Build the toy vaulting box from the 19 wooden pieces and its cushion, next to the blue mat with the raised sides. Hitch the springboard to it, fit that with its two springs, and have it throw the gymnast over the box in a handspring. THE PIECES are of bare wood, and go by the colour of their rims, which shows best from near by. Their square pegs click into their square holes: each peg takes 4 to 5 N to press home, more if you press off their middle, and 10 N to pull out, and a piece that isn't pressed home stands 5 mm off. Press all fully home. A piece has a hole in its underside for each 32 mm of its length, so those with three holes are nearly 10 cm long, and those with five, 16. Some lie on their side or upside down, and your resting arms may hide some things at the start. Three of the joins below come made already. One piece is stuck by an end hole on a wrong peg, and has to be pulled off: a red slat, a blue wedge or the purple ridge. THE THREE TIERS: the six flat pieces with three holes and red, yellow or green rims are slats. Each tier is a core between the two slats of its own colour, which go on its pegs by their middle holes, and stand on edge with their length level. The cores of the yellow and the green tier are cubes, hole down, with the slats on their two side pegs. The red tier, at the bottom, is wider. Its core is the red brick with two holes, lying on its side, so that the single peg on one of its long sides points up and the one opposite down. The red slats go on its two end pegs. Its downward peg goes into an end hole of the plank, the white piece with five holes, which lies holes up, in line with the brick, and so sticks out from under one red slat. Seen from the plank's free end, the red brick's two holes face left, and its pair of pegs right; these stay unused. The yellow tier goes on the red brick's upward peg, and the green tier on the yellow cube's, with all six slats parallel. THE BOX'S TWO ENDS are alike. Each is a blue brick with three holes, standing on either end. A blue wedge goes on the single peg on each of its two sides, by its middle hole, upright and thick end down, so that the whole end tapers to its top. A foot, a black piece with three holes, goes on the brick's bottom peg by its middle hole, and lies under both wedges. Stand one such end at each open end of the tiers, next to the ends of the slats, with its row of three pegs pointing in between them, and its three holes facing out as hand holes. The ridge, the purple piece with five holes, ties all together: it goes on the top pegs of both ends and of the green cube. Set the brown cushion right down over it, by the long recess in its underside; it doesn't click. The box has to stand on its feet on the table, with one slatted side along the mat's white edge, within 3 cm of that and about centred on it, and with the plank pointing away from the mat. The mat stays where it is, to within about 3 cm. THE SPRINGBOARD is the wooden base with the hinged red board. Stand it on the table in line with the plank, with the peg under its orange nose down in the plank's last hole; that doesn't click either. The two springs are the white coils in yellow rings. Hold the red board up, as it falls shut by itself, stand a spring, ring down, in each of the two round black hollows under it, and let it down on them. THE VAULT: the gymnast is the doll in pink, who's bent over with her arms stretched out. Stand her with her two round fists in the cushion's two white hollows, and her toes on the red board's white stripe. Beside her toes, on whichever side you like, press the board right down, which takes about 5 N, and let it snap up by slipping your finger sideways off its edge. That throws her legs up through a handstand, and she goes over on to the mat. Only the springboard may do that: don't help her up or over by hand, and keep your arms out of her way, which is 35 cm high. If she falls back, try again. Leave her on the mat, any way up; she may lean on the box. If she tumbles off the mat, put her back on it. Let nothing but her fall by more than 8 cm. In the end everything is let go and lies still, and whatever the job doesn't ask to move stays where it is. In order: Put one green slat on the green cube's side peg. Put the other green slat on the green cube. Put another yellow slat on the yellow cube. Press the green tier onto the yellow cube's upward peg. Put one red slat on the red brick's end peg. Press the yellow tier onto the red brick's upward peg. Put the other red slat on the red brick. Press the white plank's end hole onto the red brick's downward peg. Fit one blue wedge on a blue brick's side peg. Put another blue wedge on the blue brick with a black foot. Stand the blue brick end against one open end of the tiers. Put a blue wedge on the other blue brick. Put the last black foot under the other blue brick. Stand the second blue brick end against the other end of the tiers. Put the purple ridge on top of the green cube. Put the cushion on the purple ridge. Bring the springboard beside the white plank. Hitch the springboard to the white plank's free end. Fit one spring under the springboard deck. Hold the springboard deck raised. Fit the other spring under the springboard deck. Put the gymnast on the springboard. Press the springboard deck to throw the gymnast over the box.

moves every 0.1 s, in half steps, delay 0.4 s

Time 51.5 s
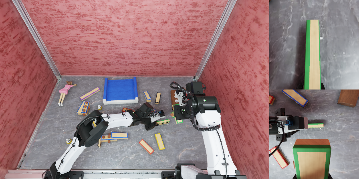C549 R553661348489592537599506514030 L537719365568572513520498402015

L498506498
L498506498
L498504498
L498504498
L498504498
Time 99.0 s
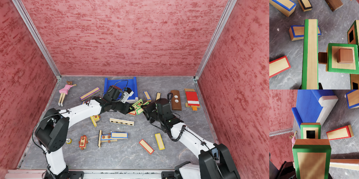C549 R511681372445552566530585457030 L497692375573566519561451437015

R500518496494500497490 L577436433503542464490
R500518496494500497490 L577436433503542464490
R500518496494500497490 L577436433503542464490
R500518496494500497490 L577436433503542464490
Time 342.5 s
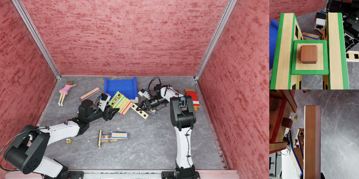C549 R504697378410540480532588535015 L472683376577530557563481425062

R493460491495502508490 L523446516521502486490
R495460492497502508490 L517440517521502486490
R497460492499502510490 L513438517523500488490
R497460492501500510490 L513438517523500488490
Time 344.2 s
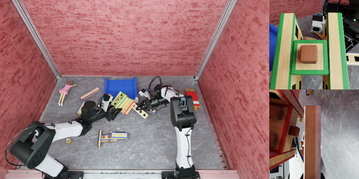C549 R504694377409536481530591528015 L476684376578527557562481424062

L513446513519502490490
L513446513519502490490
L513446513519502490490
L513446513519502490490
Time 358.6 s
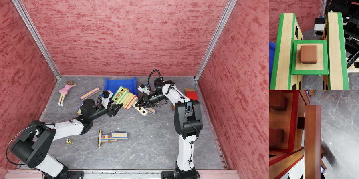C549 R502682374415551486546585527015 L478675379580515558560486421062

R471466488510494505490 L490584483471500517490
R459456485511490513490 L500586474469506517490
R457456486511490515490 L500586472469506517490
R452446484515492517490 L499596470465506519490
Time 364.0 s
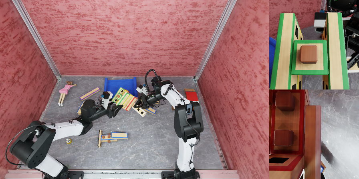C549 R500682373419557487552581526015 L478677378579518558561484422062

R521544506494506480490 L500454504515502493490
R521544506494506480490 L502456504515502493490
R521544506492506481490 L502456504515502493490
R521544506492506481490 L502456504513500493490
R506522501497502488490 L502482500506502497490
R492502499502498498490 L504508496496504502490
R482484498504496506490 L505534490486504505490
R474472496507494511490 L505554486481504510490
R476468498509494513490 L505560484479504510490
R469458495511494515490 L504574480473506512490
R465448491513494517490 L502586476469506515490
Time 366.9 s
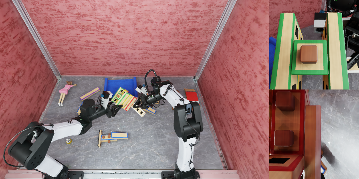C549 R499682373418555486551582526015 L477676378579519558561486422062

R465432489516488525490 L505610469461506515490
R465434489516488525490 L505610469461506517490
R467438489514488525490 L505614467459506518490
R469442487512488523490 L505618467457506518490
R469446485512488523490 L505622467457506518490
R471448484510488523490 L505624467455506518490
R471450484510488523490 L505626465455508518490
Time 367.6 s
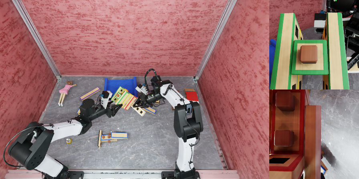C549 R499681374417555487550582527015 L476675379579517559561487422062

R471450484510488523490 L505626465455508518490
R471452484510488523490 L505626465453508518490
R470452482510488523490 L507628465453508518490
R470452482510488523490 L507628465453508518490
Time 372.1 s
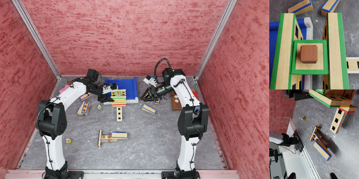C549 R511663373416554488547581535041 L466688398567573516506516402062

R531570515479508484500 L519556438457506492490
R531570515481508484500 L519556438455506492490
R532570517481508484500 L519556438455506492490
R532570517481508484500 L519556438455506492490
R531570515481508484500 L519556438455506492490
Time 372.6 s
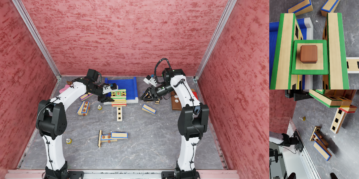C549 R511663373416554488547581535041 L467688398567572516506517402062

R532570517481508484500 L519556438455506492490
R532572517481508484500 L517550440459506491490
R532570517481508484500 L513534445465504493490
R531570515481508484500 L510514457475504494490
R532570517481508484500 L511500467481504494490
R532570517481508484500 L509498469483502493490
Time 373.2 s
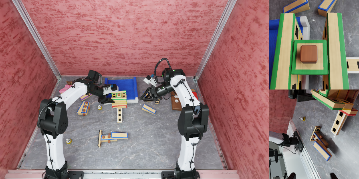C549 R511663373416554488547581535041 L467693396568573510505509401062

R532570517481508484500 L509500469484502495490
R532570517481508484500 L510500471486502495490
R532570517481508484500 L510500471486502495490
R529566514481508486500 L510500471486504495490
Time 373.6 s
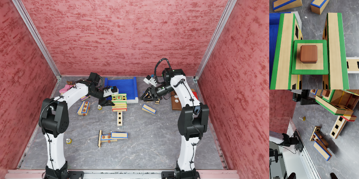C549 R511663373416554488547581535041 L467695394568573507505505400062

R523552506487506485500 L510500471486504495490
R514534499491504489500 L510500471486504495490
R510524497495502490500 L510500471486504495490
R508522497495502490500 L510500471486504495490
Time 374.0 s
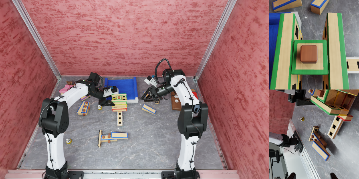C549 R513667375417554488549582530041 L467695394568573507505504400062

R508520497495500490500 L508500475488502495490
R510520497495500490500 L504500482490502497490
R508520495495500490500 L501500490494500499490
R508520495495500490500 L499502492
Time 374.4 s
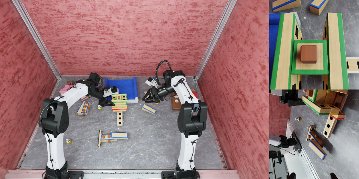C549 R513669376417555487550582528041 L468695393569572505505502400062

R508520495495500490500 L500502496
R508520495495500490500 L500502496
R508520495495500490500 L500510496
R508518495495500492500 L499520494
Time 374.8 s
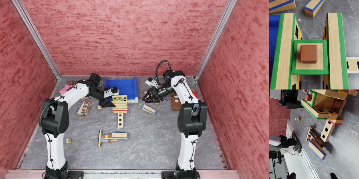C549 R513669376417555487550582528041 L468695391570571502504499400062

R506514496496502494500 L501528494498500498490
R504510498 L502530498
R502506500 L504524502
L504518504
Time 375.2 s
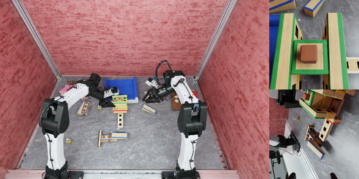C549 R514671376419557487552581528041 L468695391570571502504498400062

L502518502502500496490
L502520502
L502520502
L502516502
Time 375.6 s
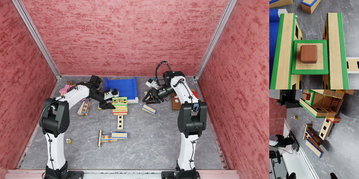C549 R514672375419558486553580526041 L468699390570571501504498400062

L500512502
L500510502
L500508500
L500506500
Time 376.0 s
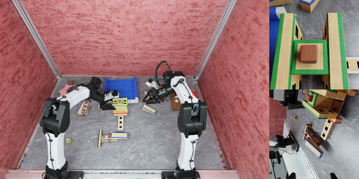C549 R514672375420558487554580526041 L469701390571571501503498400062

L500506500
L500506500
L500506500
L500506500
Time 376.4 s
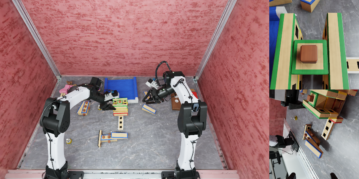C549 R514672375420558487554580526041 L469702390571570501503499400062

L500506500
L500506500
L500506500
L500506500
L498504500
L498504500
L498504500
L498504500
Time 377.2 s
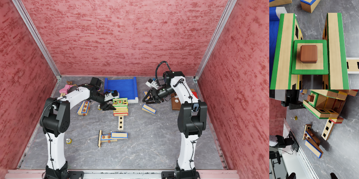C549 R514672375420558487554580526041 L469702390572570501504498400062

L498504500
L498504500
L498504500
L498504500
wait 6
L500504500500500500528
L498504500500500500528
L498504500500500500524
L498504498
L498504496
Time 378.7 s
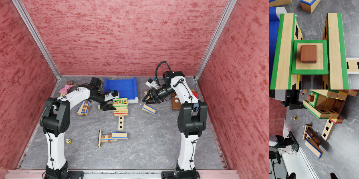C549 R514672375420558487554580526041 L469702390572570501504498400064

L498504496
R494502495502496498516 L490498495
R489504491504492496516 L484490495
R478510482507486489508 L475478494
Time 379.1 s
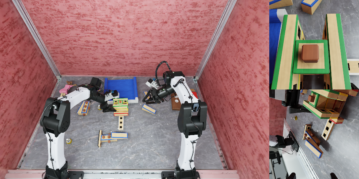C549 R514672375420558487554580526041 L470702391573569502503499400088

R470516476511480485500 L467464495
R457522466518470480500 L456444498
R451524462524464478500 L450424498
R454524460528460476500 L448410496
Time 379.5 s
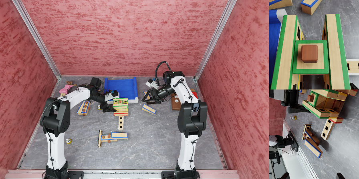C549 R514673375421559486555579527056 L469702390573569501503498400088

R457522464530460475500 L445402491
R461524465532460475500 L457408486
R463524467532460475500 L466420483
R465524467532460475500 L480442480
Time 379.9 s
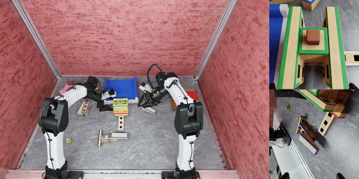C549 R507677369430568478557572540056 L463698391572569500504496400088

R465522469532460475500 L489456483
R465522471532460475500 L491460487
R465520471532458477500 L491460493506500501500
R466520473532458477500 L492460495506500501500
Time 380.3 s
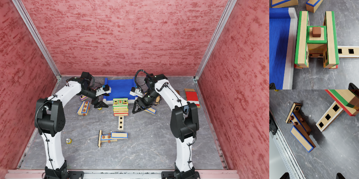C549 R500681361444579473555559559056 L458691391572569500504496400088

R468518473532460477500 L492458495506498501500
R468516475532460477500 L492460495506498501500
R466514475532460477500 L492460495506498501500
R464512477532460477500 L492460495506498501500
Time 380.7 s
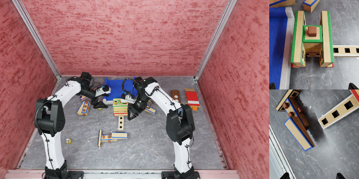C549 R493685355460588473547545576056 L458691390572569499503495400088

R462512479532460479500 L492460495506498501500
R460510481534460479500 L492460495506498501500
R456512484534460479500 L492464497506498501500
R457516486533462481500 L494476499
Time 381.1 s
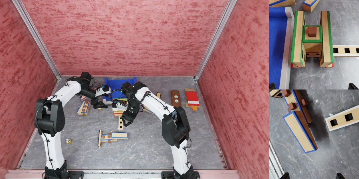C549 R488689348476594477534530589056 L458691390572569499503495400088

R459520489531464483500 L496492502
R467526495525472484500 L496504502
R474530502521478486500 L496506502
R476532506517484489500 L496506502
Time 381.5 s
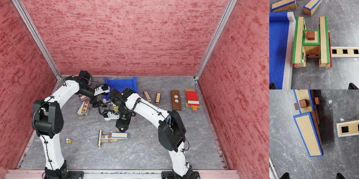C549 R482689341489599487516514598056 L457685390573569501503499400088

R479532508513486491500 L496506502
R480534506511488493500 L496506502
R484532503507490493500 L496506502
R486534503505492494500 L496506502
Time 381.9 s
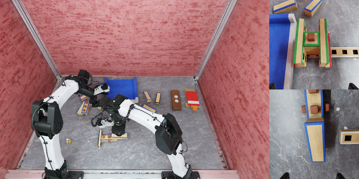C549 R479691338496600496504504600056 L457685389573569501503498400088

R488536503505494494500 L496506502
R490542501503494494500 L498506502
R492538501503494494500 L498506502
R490530501502494496500 L498506502
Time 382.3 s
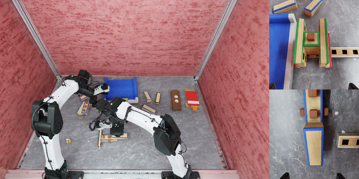C549 R477693338497600500501500600056 L457685389573569501503498400088

R490524503502496496500 L498506502
R490522503502496496500 L498506502
R490524503502496496500 L498506502
R490522503502496496500 L498504502
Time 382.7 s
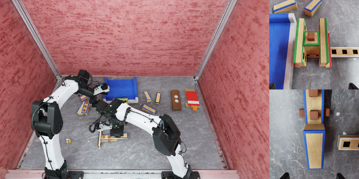C549 R477695338498600501500499600056 L457685389573569501504498400088

R492524503502496496500 L498504502
R492524501501496494500 L498506502
R492524501501496494500 L498506502
R492522501501496494500 L498506500
R492522501501496494500 L500508500
R492522501502496496500 L500508500
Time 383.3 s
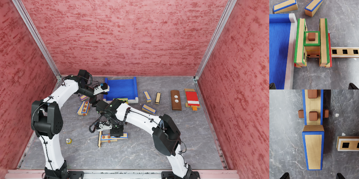C549 R477695338498600501499499600056 L457685390572569502504499400088

R492522501 L498508500
R492522501500496496500 L498508500
R494522501499496494500 L500508500
R492520501499496494500 L500508500
R492522501 L500508500
R494520501 L498508500
R492518501 L498508500
R492518501 L500508500
R492516501 L500508500
R492516501 L500508500
R492516501 L500508500
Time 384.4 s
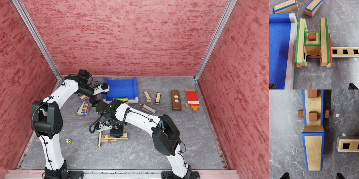C549 R477696338499600501499499600056 L457685390572569502504499400088

R492518501 L500508500
R492516501 L500506500
R492514503 L500506500
R492508503 L500506500
R494516503 L500506500
R494524503 L500506500
R496532502 L500506500
R498540500 L500506500
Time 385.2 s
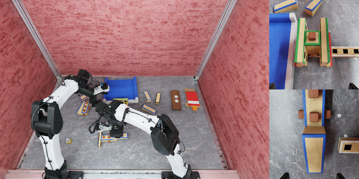C549 R477697338500600500499500600056 L456685390572569502504499400088

R496544502 L500506500
R494546503 L500506500
R492546505
R492544505
R492542505
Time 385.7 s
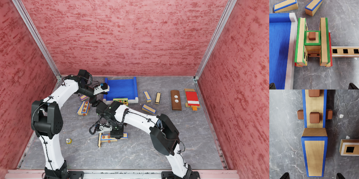C549 R478701338500600500499500600056 L456685390572569502504499400088

R492536505
R494534503
R494534503
R496536502
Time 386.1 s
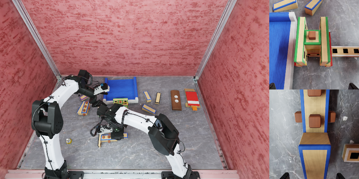C549 R477705338500600500499500600056 L456685390572569501504498400088

R496534502
R498530500
R498524500
R498522500
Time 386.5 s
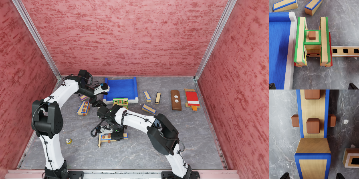C549 R477707338499600501499499600056 L456685390572569501504498400088

R498520500
R498518500
R498518500
R500518500
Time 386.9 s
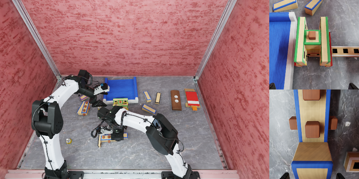C549 R477709338499600501499499600056 L456685390572569501504498400088

R500518500
R500518500
R500518500
R500518500
R500516498
R500512498
R498504498
hold
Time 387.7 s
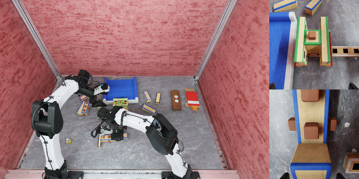C549 R477710339500600501498499600056 L456685390572569501504498400088

hold
R498500500502498500460
R498500500502498500460
R498500500500500500462
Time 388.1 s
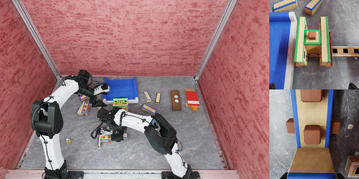C549 R477711338501600501498499600056 L456685390572569501504498400088

R500500498500500500470
R500500498500500500470
R500500500500500500470
R500500500
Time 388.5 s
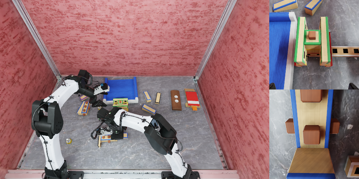C549 R477711338501600501497499600031 L456685390572569501504498400088

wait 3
R498488498 L502494496496498500480
R500474498 L503488492492496499480
R500446500 L508478481484492497489
R498418504502500504490 L512466475478488496500
R505398514511506511490 L517452466471484492500
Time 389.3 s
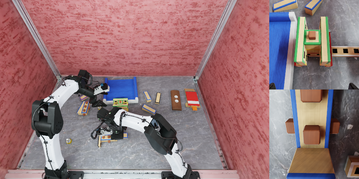C549 R477711338501600501497499600031 L456685390572569501504498400079

R517390517516510519490 L519438462469480491500
R528392518518512521490 L521430462473482490500
R538396523524516528490 L526414456471482486500
R549414532531522531490 L528404449467480485500
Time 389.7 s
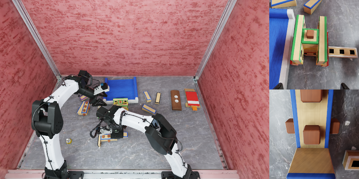C549 R476706339501600502497498600031 L456686388571570498510488401069

R551434538535526535490 L529396445460476483500
R542440547540526541490 L529394439458476483500
R531438556544528546490 L529396437456474484500
R525436560546528550490 L529398435455476486500
